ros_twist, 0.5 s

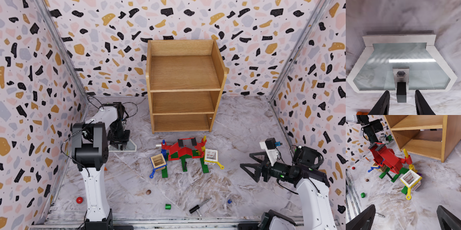R 220 -244 187, 55 73 -40, 65 -68 -34, 86. L 385 302 25, -13 0 -99, 0 -100 0, 34. Camera -127 69 883, 64 -3 -77, -2 -100 2

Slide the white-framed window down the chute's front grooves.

right_twist: {linear: {x: 0.000, y: 0.000, z: 0.000}, angular: {x: 0.00, y: 0.00, z: 0.00}}
right_gripper: {position: 0.086}
left_twist: {linear: {x: 0.000, y: -0.002, z: 0.000}, angular: {x: 0.00, y: 0.00, z: 0.00}}
left_gripper: {position: 0.000}
